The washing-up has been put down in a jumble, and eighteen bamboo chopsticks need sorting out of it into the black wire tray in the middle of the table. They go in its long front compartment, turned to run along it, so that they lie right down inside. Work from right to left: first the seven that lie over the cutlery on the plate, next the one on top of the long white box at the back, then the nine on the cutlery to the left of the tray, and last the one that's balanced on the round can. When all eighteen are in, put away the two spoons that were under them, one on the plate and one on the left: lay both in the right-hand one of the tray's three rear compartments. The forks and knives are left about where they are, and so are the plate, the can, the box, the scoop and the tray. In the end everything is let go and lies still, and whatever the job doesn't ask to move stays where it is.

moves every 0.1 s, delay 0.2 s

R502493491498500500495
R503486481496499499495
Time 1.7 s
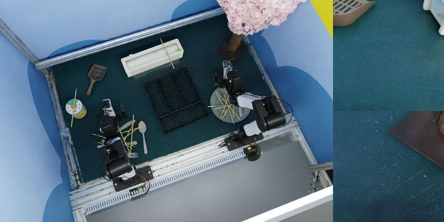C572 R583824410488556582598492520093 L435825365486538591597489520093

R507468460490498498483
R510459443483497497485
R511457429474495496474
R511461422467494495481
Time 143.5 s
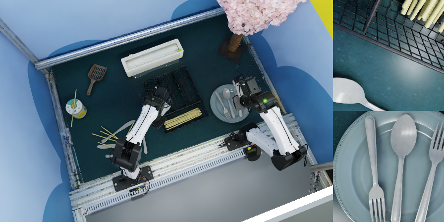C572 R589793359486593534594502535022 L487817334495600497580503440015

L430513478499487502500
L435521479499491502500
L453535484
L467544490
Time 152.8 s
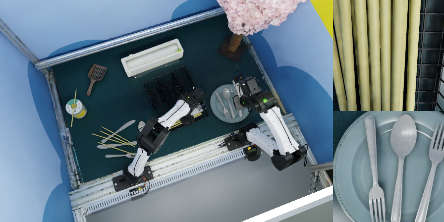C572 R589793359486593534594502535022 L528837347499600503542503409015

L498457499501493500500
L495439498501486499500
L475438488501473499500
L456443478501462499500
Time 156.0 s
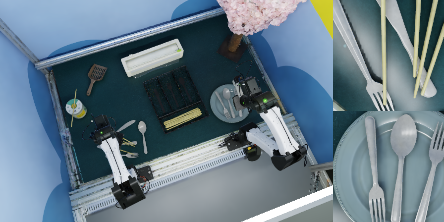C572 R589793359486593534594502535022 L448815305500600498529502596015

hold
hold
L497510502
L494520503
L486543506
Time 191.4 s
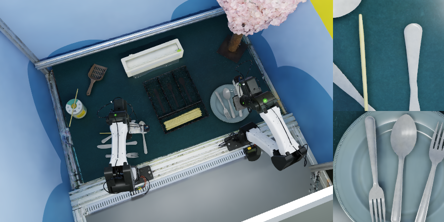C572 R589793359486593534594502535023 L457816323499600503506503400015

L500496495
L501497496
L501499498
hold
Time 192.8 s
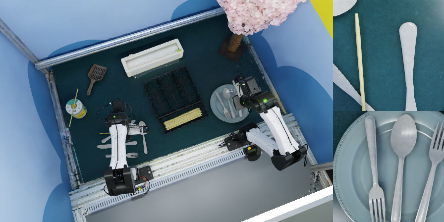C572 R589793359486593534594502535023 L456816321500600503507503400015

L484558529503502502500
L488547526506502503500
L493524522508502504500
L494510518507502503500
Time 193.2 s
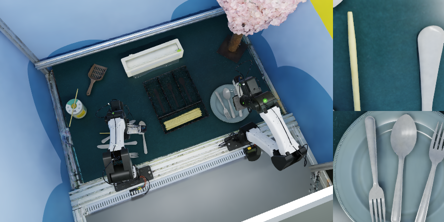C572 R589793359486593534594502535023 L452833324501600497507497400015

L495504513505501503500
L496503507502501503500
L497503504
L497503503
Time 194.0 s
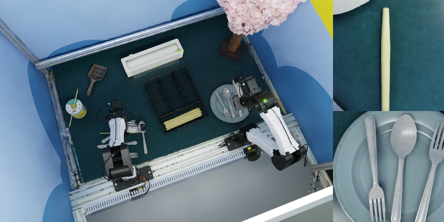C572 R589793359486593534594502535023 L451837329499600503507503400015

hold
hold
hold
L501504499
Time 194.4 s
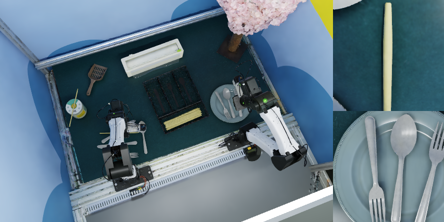C572 R589793359486593534594502535023 L450838329498600503507503400015

L501508499
L501511500
L500512501
L500509503
L500508503
L500504503
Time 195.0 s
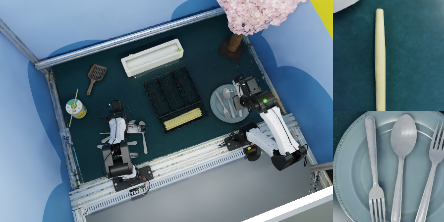C572 R589793359486593534594502535023 L450841329498600502507502400015

L500502502
L500502501501500500485
L500502500501500500485
L501502498
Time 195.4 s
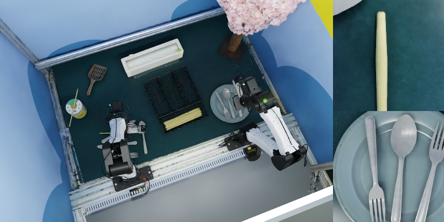C572 R589793359486593534594502535023 L450842329498600503507503400009

L501502498
L501502498
L501502498
L501491498
L501480498
L501455498
L500429501
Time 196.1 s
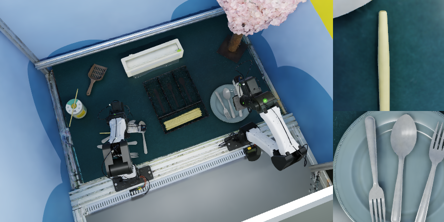C572 R589793359486593534594502535023 L450842329498600503507503400003

L500427504
L501440497
L503468487495500499498
L503483487495500499498
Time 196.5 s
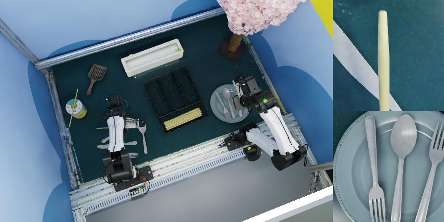C572 R589793359486593534594502535023 L450825333497600508506508401003

L502489492
L501489497
L500489500
L500489501
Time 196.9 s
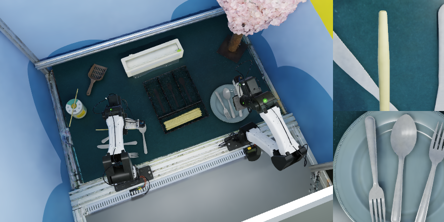C572 R589793359486593534594502535023 L450822329498600502506502400003

L500490503
L500492503
L500496501
hold
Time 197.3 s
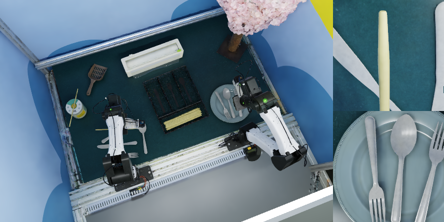C572 R589793359486593534594502535023 L450820329498600503506503400003

hold
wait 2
L509500504
L519499507500498499498
L542499513500496499498
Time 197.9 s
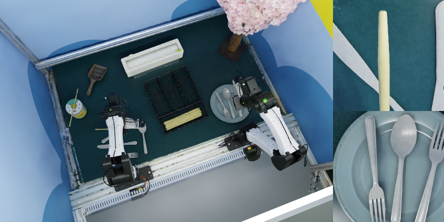C572 R589793359486593534594502535023 L451819329498600503506503400003

L559499518500492499498
L571501520499487499498
L573503521498482499498
L573503521498479499498
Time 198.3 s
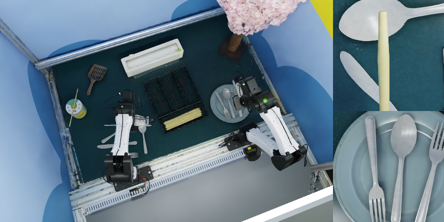C572 R589793359486593534594502535023 L465817334498600506503506400003

L573503522498478499498
L573503521498477499498
L573504521498477499498
L574505520497478499498
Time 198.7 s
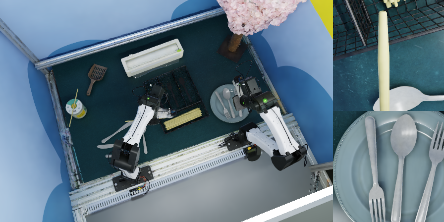C572 R589793359486593534594502535023 L490816342499600506514506401003

L574505519497480499498
L572508517496481499498
L569512514496483500498
L552527508495486501498
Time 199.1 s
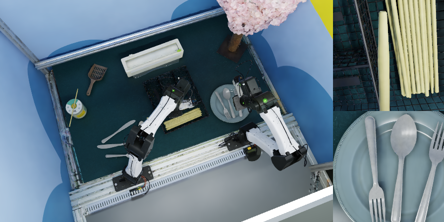C572 R589793359486593534594502535023 L516815351500600508529507405003

L537542503495490502498
L515554497494492503498
L507558499497495501498
L504552500498496500498
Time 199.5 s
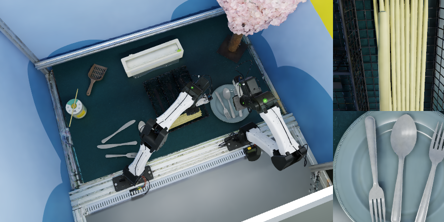C572 R589793359486593534594502535023 L533820354500600506538505408003

L506543502
L509527506501498498498
L507521504
L505519501
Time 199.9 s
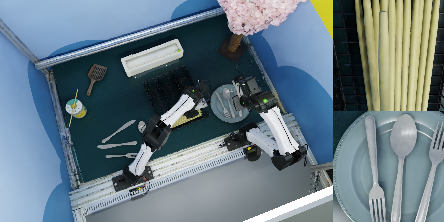C572 R589793359486593534594502535023 L533832353498600503541504409003

L503518499
L502518498
L502518498
L501517498
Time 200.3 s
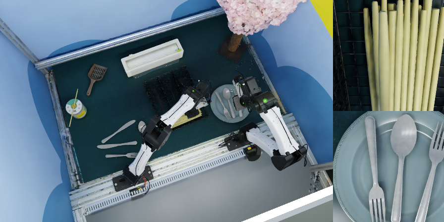C572 R589793359486593534594502535023 L534832354499600505542505409003

L501511498
L501503499
hold
L501498500
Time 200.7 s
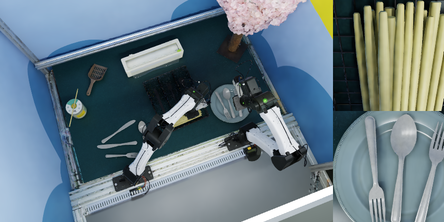C572 R589793359486593534594502535023 L534837354498600502542503409003

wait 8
L500498500501500499514
L500498500501500499513
L500499500501500500509
L500497500
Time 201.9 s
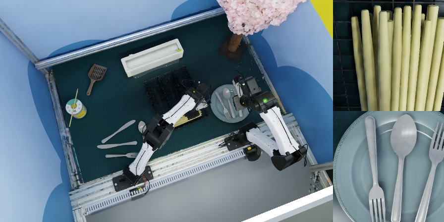C572 R589793359486593534594502535023 L534837354498600502542503409010

L500497500
L500497500
L500487500
L500476500
L495454501501498500500
L491434502502496499500
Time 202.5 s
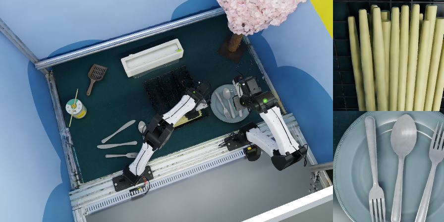C572 R589793359486593534594502535023 L534837353498600502542503409015

L466434499502492500500
L442444495500489501500
L417465491498485503500
L405482493498482504500
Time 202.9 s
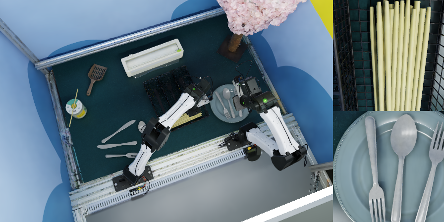C572 R589793359486593534594502535023 L533821354501600506545505411015

L405492493498481503500
L411493496501483502500
L413491499503483502500
L413490500504483502500
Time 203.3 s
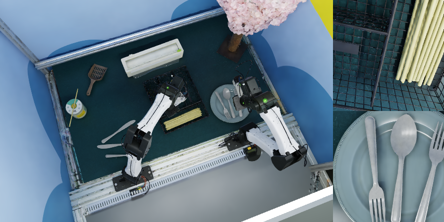C572 R589793359486593534594502535023 L503814349497600502563503422015

L413490500504483502505
L412492498503483502505
L412492497502483502500
L412493495502483503500
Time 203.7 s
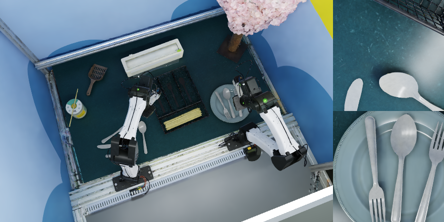C572 R589793359486593534594502535023 L478811347497600504578505437016

L412493494502484503500
L412492493501485502500
L412489494502486502500
L411488497502486502500
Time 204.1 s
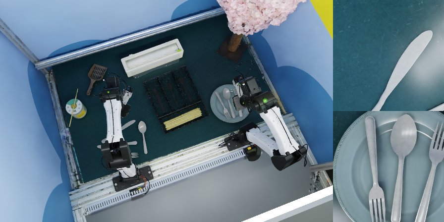C572 R589793359486593534594502535023 L445808345494600505592507461019

L412494496500487501500
L414498494499488499500
L415498493499490499505
L416497492499491498505
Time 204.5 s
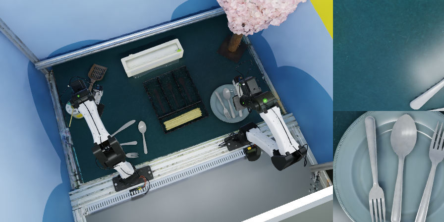C572 R589793359486593534594502535023 L419804343490599508597511479019

L434510493497494496500
L451525493495497493500
L477537493492500490500
L491540495492502489500
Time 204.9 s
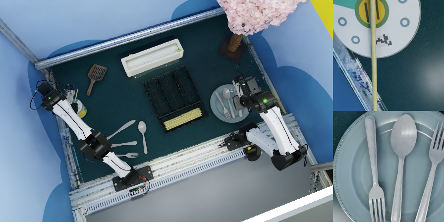C572 R589793359486593534594502535023 L388802342486599508599514495023

L498528497495502492500
L499515499497502495500
L499509498499501496500
L499508498499501496500
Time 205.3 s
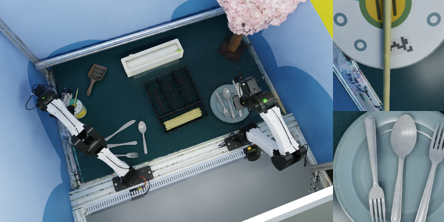C572 R589793359486593534594502535023 L385811341494600502600507494023

L498508498499501497500
L498508498498501497500
L498507498498500497500
L498505498
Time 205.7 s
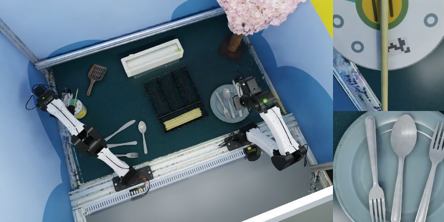C572 R589793359486593534594502535023 L385812341495600502600506493023

L498502498
L499499498
hold
hold
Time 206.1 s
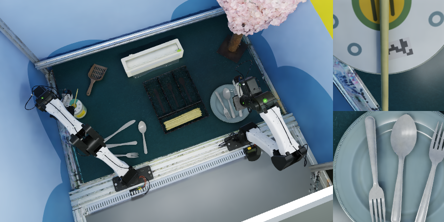C572 R589793359486593534594502535023 L385814340497600500600503493023

hold
L500506501
L500512501
L500518501
L500520501
L498518503
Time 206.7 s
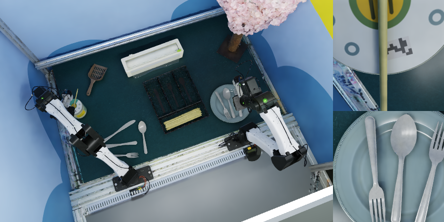C572 R589793359486593534594502535023 L385816340498600499600502494023

L498515503503500502500
L498512503503500502500
L498510503503500502500
L497502503503500503500
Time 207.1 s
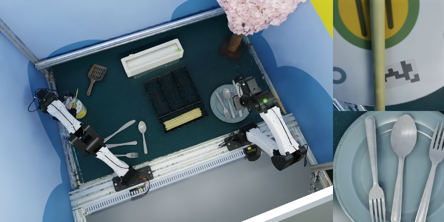C572 R589793359486593534594502535023 L385823340500600498600500494023

L497499503503500503500
L498497501502500503500
L499497500
L500497500
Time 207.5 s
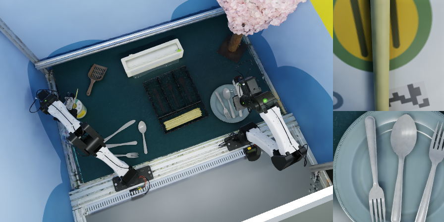C572 R589793359486593534594502535023 L385825340499600500600501494023

L500496500
L500494500
L500493500
L499494500
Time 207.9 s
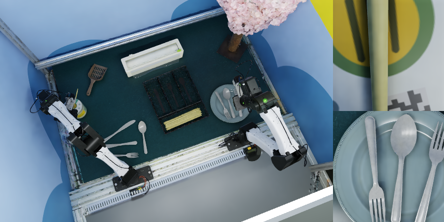C572 R589793359486593534594502535023 L385826340499600499600501494023

L499497500
hold
hold
hold
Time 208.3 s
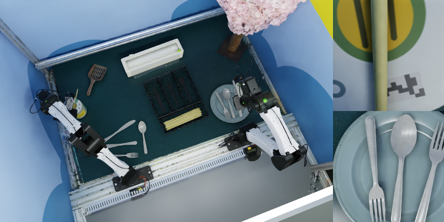C572 R589793359486593534594502535023 L385824340497600501600503494023

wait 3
L500501499499500500477
L500501499499500499477
L500501500499500499491
L500501500
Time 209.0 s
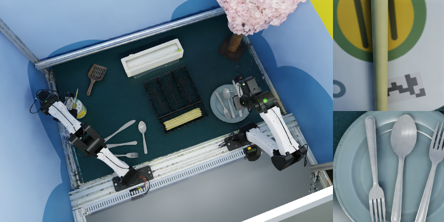C572 R589793359486593534594502535023 L385824340497600501600503494006

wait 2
L500494500
L500487500
L507475494
L514467487
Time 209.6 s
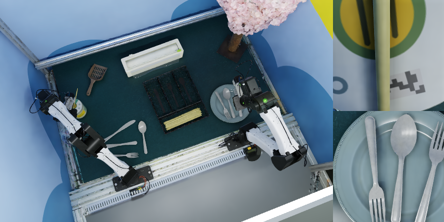C572 R589793359486593534594502535023 L385822340497600501600504494003

L517468484
L516464486
L510470492
L506480495
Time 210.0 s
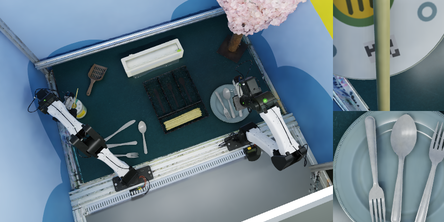C572 R589793359486593534594502535023 L387817338499600499600501493003

L504488497
L502491498
L502492498
L501492499
